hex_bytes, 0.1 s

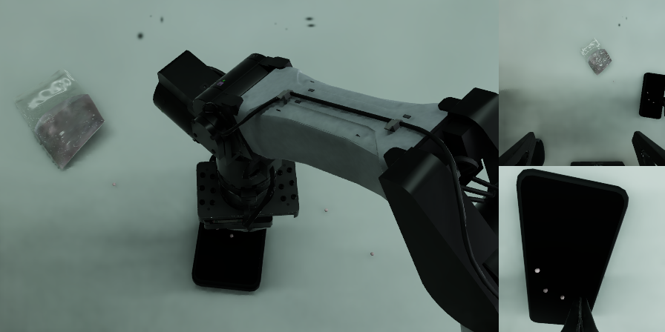R -1 784 343, 1 100 -2, 100 -1 5, 2. L -276 516 336, -4 89 45, 100 2 5, 95. Camera 823, 0 88 47, 100 0 0

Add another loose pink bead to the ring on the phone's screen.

7F87F7835800800800FFF800800800800800800000
